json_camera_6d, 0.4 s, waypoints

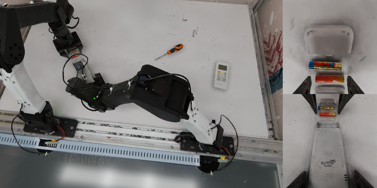R -232 -61 788, -38 -46 80, 88 -45 17, 71. L -308 -185 831, -1 39 92, 87 -45 20, 54. Camera 719, 0 -38 -93
{"right": {"position": [-0.232, -0.061, 0.788], "rotation": [-0.283, -0.770, -0.572, 0.879, -0.446, 0.166], "gripper": 0.071}, "left": {"position": [-0.308, -0.185, 0.831], "rotation": [-0.490, -0.804, 0.337, 0.872, -0.449, 0.195], "gripper": 0.054}}

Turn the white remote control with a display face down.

{"right": {"position": [-0.229, -0.067, 0.757], "rotation": [-0.281, -0.769, -0.573, 0.875, -0.451, 0.175], "gripper": 0.072}, "left": {"position": [-0.308, -0.193, 0.809], "rotation": [-0.490, -0.805, 0.335, 0.872, -0.450, 0.192], "gripper": 0.054}}
